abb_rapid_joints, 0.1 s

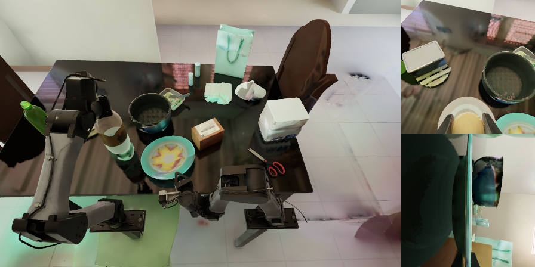R joints 85 119 37 62 55 -74, 172 76 54, 87 45 -21, 18 11 98, 7. L joints -5 65 86 -58 -16 -13, 308 336 354, 78 23 -59, 28 -96 0, 29. Camera -193 4 897, 57 -3 -82, -2 -100 2
T_ROB_R: MoveAbsJ [84.6,118.6,37.3,61.5,54.9,-74.1], vmax, fine, tool0;
T_ROB_R: g_MoveTo 6.9;
T_ROB_L: MoveAbsJ [-4.5,64.6,85.7,-58.2,-16.0,-12.9], vmax, fine, tool0;
T_ROB_L: g_MoveTo 29.3;

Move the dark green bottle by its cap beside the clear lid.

T_ROB_R: MoveAbsJ [82.5,118.7,37.3,62.1,53.0,-75.7], vmax, fine, tool0;
T_ROB_R: g_MoveTo 0.0;
T_ROB_L: MoveAbsJ [-4.6,65.0,86.3,-59.3,-15.7,-13.0], vmax, fine, tool0;
T_ROB_L: g_MoveTo 14.3;
